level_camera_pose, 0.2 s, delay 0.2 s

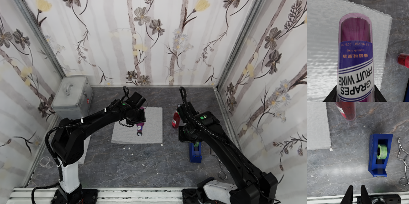R 166 696 347, 1 97 24, 100 0 -5, 14. L -69 770 496, 25 91 33, 95 -29 9, 48. Camera 883, 1 77 63, 100 -1 0
R542674337501597524600500495014 L483693374525591533595471509048

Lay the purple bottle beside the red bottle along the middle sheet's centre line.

L482695394519575563597478496035
